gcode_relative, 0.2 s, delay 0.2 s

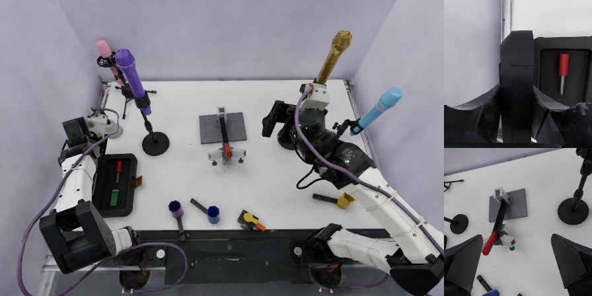R 289 -149 335, 91 16 -37, 4 -95 -31, 92. L 298 462 151, 58 34 -74, 5 -92 -39, 37. Camera -157 12 948, 51 1 -86, -1 -100 -1

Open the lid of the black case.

T2 G91 G1 X-0.6 Y8.7 Z0.2 A-3.8 B0.3 C0.4 S0.0
